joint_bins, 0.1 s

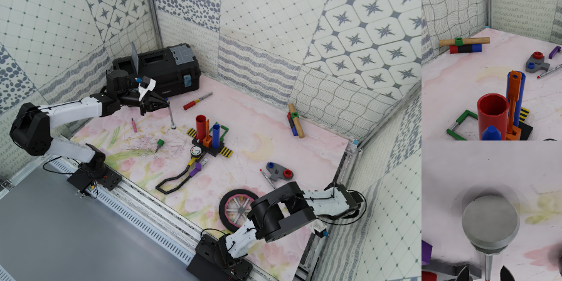R joints -39 107 75 -64 -30 77, 295 -434 72, 22 45 -87, -88 47 2, 35. L joints -3 66 37 11 55 16, 312 153 243, 49 -85 -17, -87 -50 0, 7. Camera -131 -339 964, 46 30 -84, 54 -84 0

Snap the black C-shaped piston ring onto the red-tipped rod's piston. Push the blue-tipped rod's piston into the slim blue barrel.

128 128 128 128 128 128 0 128 128 128 128 128 128 0
